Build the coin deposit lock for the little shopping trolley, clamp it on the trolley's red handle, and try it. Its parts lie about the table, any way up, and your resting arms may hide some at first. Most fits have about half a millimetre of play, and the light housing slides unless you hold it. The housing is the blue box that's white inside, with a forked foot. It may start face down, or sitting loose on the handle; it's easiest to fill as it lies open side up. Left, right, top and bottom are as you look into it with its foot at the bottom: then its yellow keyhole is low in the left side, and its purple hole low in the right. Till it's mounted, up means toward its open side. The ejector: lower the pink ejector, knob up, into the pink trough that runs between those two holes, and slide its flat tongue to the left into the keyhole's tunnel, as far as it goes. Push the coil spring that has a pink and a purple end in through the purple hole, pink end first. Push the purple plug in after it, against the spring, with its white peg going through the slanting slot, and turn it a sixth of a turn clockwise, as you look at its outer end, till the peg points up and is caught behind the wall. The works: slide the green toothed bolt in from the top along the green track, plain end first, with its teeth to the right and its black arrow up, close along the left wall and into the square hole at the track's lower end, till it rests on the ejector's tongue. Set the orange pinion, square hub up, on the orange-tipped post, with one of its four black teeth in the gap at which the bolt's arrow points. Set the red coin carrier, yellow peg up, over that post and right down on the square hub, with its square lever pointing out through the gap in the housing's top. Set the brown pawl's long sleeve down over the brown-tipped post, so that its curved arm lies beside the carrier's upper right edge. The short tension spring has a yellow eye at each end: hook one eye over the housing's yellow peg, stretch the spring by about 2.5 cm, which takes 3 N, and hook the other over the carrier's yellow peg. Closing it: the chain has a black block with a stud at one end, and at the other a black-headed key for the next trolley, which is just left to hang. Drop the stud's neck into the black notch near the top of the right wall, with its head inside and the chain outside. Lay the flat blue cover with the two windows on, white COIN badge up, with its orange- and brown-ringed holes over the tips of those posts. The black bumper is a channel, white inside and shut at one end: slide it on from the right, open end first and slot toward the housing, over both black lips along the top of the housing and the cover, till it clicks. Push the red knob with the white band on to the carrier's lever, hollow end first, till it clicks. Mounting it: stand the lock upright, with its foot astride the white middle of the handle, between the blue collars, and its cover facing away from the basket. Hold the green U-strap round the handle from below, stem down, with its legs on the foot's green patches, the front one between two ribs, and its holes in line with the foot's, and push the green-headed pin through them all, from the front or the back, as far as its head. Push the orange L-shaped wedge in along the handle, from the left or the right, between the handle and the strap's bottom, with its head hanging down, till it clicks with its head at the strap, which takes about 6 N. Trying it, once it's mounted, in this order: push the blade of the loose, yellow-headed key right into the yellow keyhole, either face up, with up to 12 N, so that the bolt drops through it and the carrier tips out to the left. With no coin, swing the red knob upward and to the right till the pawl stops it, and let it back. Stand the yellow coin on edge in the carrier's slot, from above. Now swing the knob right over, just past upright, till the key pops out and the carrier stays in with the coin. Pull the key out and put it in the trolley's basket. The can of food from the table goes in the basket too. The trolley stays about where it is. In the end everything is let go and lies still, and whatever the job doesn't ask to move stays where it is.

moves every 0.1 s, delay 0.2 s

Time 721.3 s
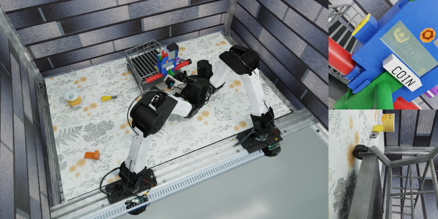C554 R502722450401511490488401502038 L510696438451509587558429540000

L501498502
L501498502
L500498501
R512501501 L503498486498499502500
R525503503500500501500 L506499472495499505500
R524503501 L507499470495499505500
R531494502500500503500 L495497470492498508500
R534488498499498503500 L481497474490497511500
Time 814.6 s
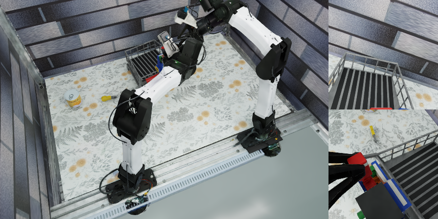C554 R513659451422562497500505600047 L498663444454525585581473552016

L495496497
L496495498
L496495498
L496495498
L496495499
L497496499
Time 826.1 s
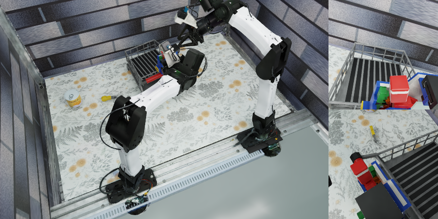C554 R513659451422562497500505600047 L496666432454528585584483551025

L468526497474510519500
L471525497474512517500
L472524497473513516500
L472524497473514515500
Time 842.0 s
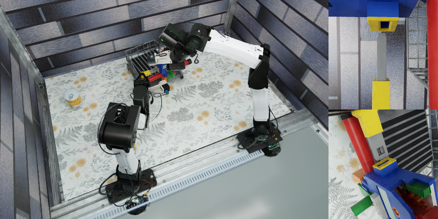C554 R501674435466582547484446583047 L474689435496498600499600502010

L500502502
L500502502
L500502502
L500502502
L500501502
hold
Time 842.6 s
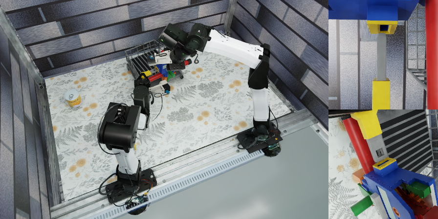C554 R501674435466582547484446583047 L474690435495499600499600501010

hold
L501499502
L501499502
hold
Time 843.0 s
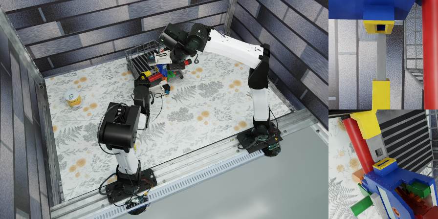C554 R501674435466582547484446583047 L474690435495499600499600501010

hold
hold
hold
hold
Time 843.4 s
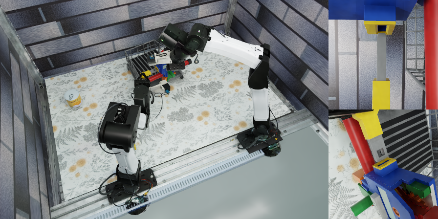C554 R501674435466582547484446583047 L474690436495499600499600501010

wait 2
L501499501
L502499502
L502496501
L501494500501500499490
L500492498502500499490
L500490498
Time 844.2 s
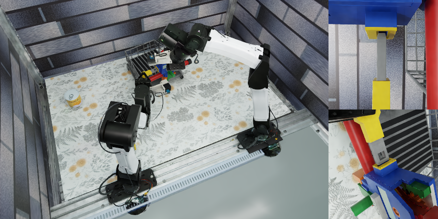C554 R501674435466582547484446583047 L475690436496499600500600501010

L500490497
L500489498
L499487498503500500490
L499490498
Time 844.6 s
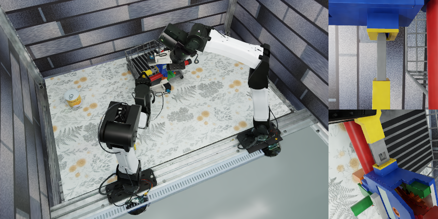C554 R501674435466582547484446583047 L475690436495499600500600501010

L499494497502500500490
L499497497
L500500497
L499502496501500500490
L499504496
L500506496
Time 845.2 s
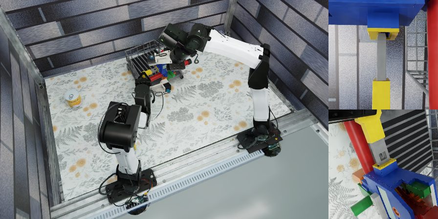C554 R501674435466582547484446583047 L475690436495499600500600501010

L500508495499500500490
L500505495
L499500495500500500490
L499497495
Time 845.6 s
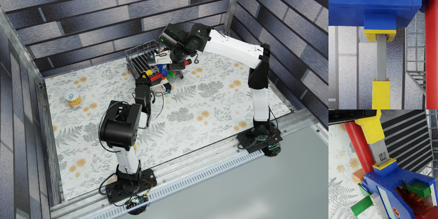C554 R501674435466582547484446583047 L475690437495499600500600501010

L499494496501500500490
L499492496
L500489496502500500490
L500487497
L501491499
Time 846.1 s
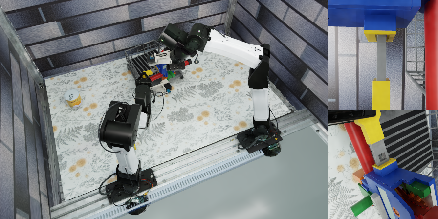C554 R501674435466582547484446583047 L475690436495499600500600501010

L501494500
L501495501
L501495501
L502495501
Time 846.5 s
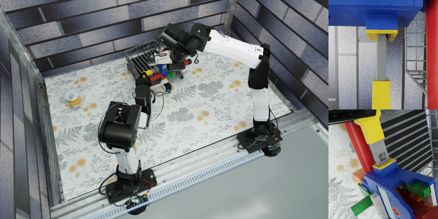C554 R501674435466582547484446583047 L475690436495499600500600501010

L501497500
L501499500501500500490
hold
hold
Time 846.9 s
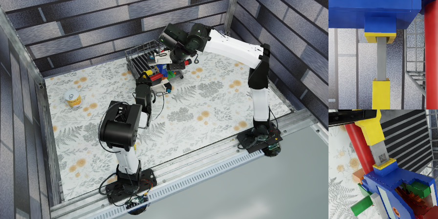C554 R501674435466582547484446583047 L476690437495499600500600501010

L500498500
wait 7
L501499501
L503499502
L504500502
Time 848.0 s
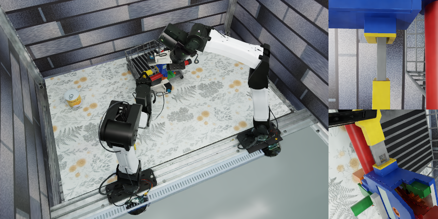C554 R501674435466582547484446583047 L476690437495499600500600501010

L505500503
L505500503
L506500503499500500490
L504500502
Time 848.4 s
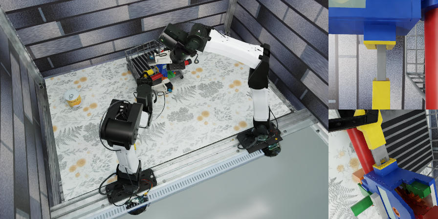C554 R501674435466582547484446583047 L477690438495499600500600501010

L502500501
hold
hold
hold
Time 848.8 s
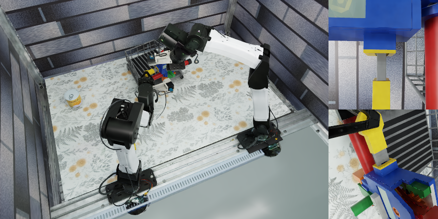C554 R501674435466582547484446583047 L478690438495499600500600501010

L507500501500503500490
L512500501500505500490
L516499502500506500490
L520499503500507500490
L524499504500509500490
L528499504500511500490
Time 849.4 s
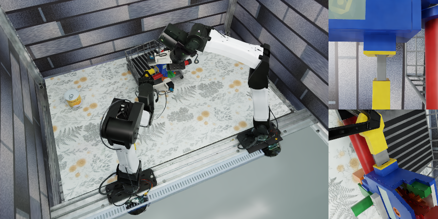C554 R501674435466582547484446583047 L478690438494499600500600501010

L527499504500511500490
L529499504500512500490
L531499503500512500490
L533498503500513500490
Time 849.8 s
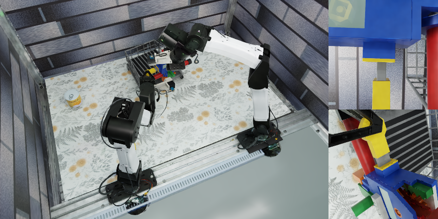C554 R501674435466582547484446583047 L479690439494499600500600501010

L535498504500514500490
L536498504500515500490
L536497503501515500490
L535497502501515500490
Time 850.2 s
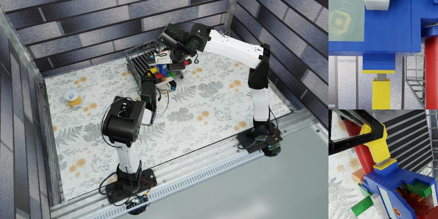C554 R501674435466582547484446583047 L481690440495499600500600501010

L533498500501515500490
L533498500501515500490
L533498500501515500490
L533498500501515500490
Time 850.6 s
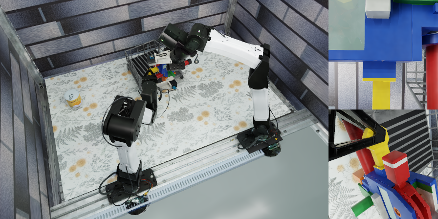C554 R501674435466582547484446583047 L481690441495499600500600501010

L533498500501515500490
L533498500501515500490
L533498500501515500490
L533498500501515500490
L526498500500512500514
L521499500500510500509
L517499500500508500507
L501504500499501500500
L496504500499499500500
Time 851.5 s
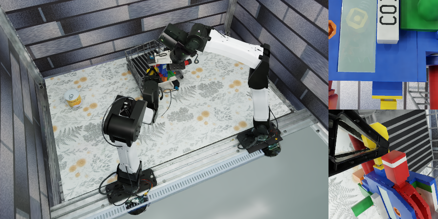C554 R501674435466582547484446583047 L486689441501498600500600502019

L492505500499498500500
L490505500499497500500
L488505499499496500500
L489505499499496500500
L490505499499496500500
L490505499499496500500
L491505499499497500500
L491505499499497500500
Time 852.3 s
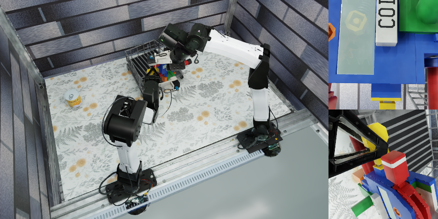C554 R501674435466582547484446583047 L485689441500498600500600502019

L491505499499497500500
L492505499
L494505499
L497505499
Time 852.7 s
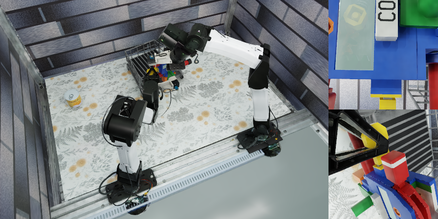C554 R501674435466582547484446583047 L484689441498498600500600502019

L499505498
L501504499
L502503499
L502502500
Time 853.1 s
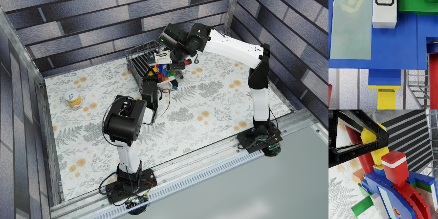C554 R501674435466582547484446583047 L483690441497498600500600502019

L502502500
L502502500
L502502500
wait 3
R500500500500500500460 L501501488
R500500500500500500460 L501501476
R500500500500500500473 L497499463497500497500
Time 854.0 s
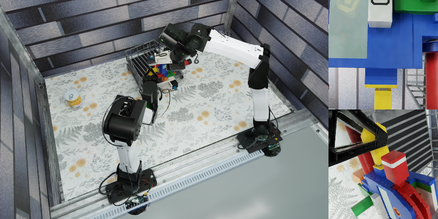C554 R501674435466582547484446583027 L483691441497499600500600501019

R500500500500500500494 L494496456495498493500
L491497458493497491500
L487498462490495486500
L483504465486494483500
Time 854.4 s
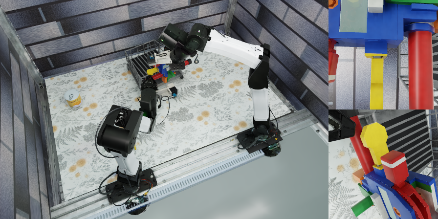C554 R501674435466582547484446583000 L481690428497502600505600498019

L481508467483493480500
L480514468481492479500
L479518470479491479500
L479517472479490479500
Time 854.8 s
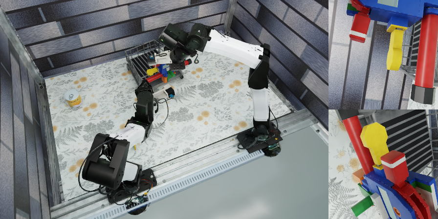C554 R501674435466582547484446583000 L477686417494511599524597491019

L477509474480488478500
L478505474482488478500
L479504473483487478500
L481504472484487478500
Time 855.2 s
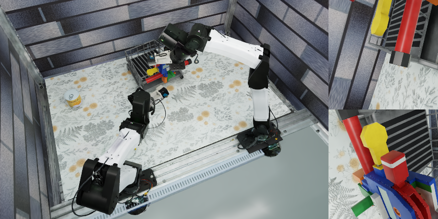C554 R501674435466582547484446583000 L471689410488530595546586479019

L483503472484487478500
L483500472485487478500
R500497498507496503500 L484499471486486478500
R500494497513492506500 L485499470487486478500
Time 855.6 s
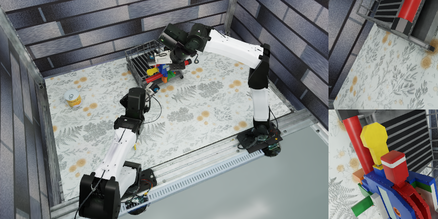C554 R501674435466582547484446583000 L465689403483545587566572476019

R495491497520490510500 L487498470488485478500
R484480501524489515500 L488497471488484479500
R476476505527490518500 L489495472489484479500
R472479508528491518500 L489495472489483480500
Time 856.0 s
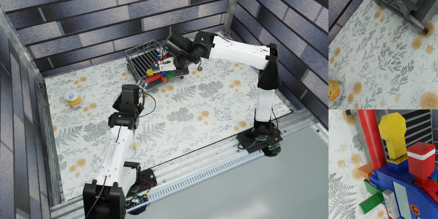C554 R504679433461576552477438575000 L459688396480559578582554481019

R473481507529493518500 L490495472489483480500
R474479507530494518500 L491497472488483480500
R477476506530496520500 L492497473488482481500
R480473505531497521500 L493496473489482481500
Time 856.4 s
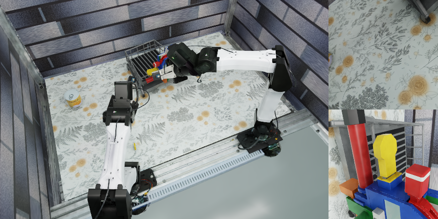C554 R499682433448559562475420555000 L455686390478569569593535494019

R483472504530499521500 L496495475490482482500
R486471503530501522500 L496494475490481482500
R489471504529503522500 L497493478490480483500
R492475503528505521500 L497493480490480483500
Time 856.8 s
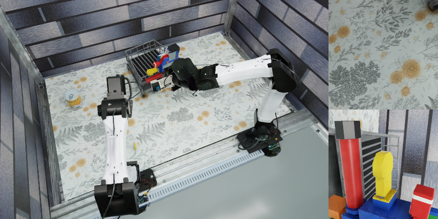C554 R495684433440536571481407531000 L452685384479579558598519510019

R495482503525507520500 L498493489490479484500
R498487502523508518500 L499493496490480485500
R500484502517507516500 L501494498493485489500
R500483503513507515500 L502496494496491493500
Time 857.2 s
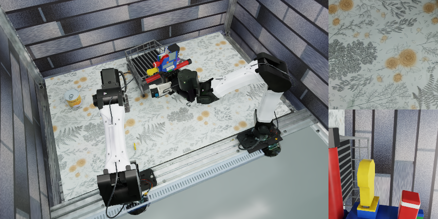C554 R493685433438510578492401507000 L451683384481587545595505529019

R500483503510506514500 L502496489498495496500
R499491503508505512500 L502493490500498498500
R499498502507504509500 L501492491
R499499502506504508500 L501492493
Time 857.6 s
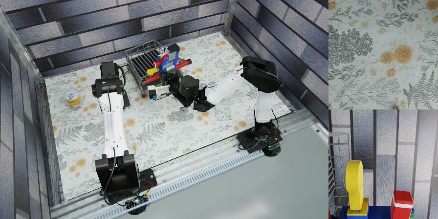C554 R493684434442496581501400496000 L451684384484591539593501537019

R499499502506504508500 L500492494
R499498501504504508500 L500495496
R499497500503503507500 L500499498
R500493500502502506500
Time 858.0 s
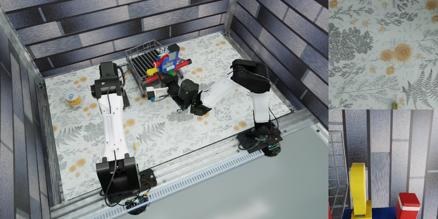C554 R492686435444490582504401490000 L451682383484590540593500537019

R499491499501501506500
R499493499501501505500
R498494499500501505500
R498495499500500504500
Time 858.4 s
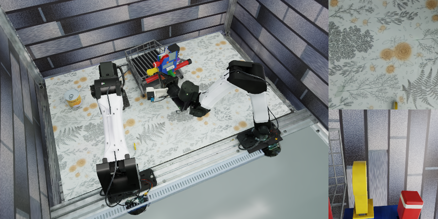C554 R492686435446488583506401489000 L451682382484590540593500537019

R498498499
hold
hold
hold
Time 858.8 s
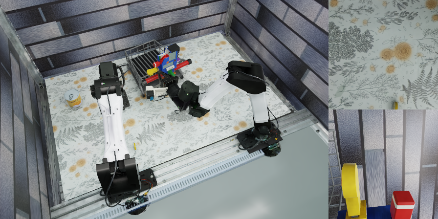C554 R492684435446486583509401489000 L451682382484590540593500537019

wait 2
R494499508499499501500
R488498516
R488496518495499507500
R492496517491499512500
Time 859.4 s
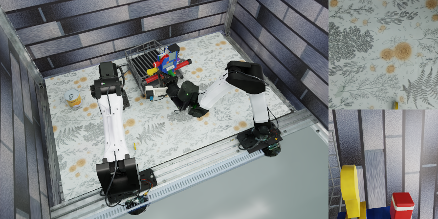C554 R491683436447485583511401489000 L451682382484590540593500537019

R497496511487499516500
R498495506485498519500
R500492505484499521500
R502489504484499523500
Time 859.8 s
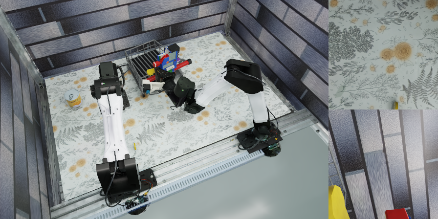C554 R488681439448485584525403499000 L451682382484590540593500537019

R505485504484500524500
R507482505483500525500
R509478506483501526500
R511474505483501528500
